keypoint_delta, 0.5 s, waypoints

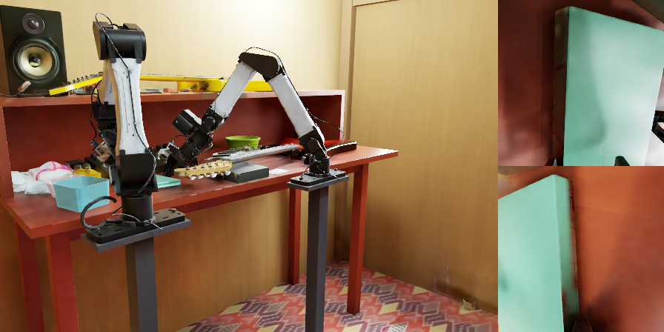R -271 300 1269, -65 69 -32, 48 70 53, 0. L -344 274 1178, 16 84 52, 46 -53 71, 42. Camera 312, 0 21 98, 100 0 0

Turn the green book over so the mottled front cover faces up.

R502497488502498495502498495 L500485512509483512510487529
